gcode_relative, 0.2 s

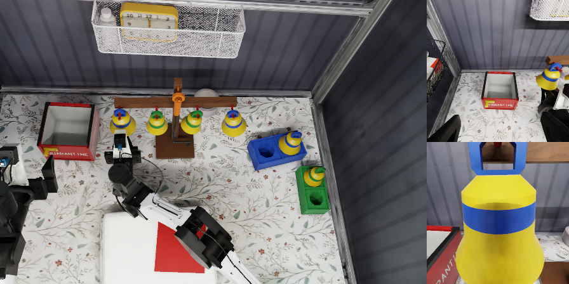R 527 115 144, 100 3 -1, 3 -100 -1, 10. L 357 305 337, 93 0 -35, 0 -100 0, 92. Camera 2 -2 1205, 42 -13 -90, -6 -99 12

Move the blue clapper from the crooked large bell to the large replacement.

T1 G91 G1 X1.7 Y0.6 Z-2.8 A0.0 B0.0 C0.0 S0.0
T2 G91 G1 X0.0 Y0.0 Z0.0 A0.0 B0.0 C0.0 S92.0
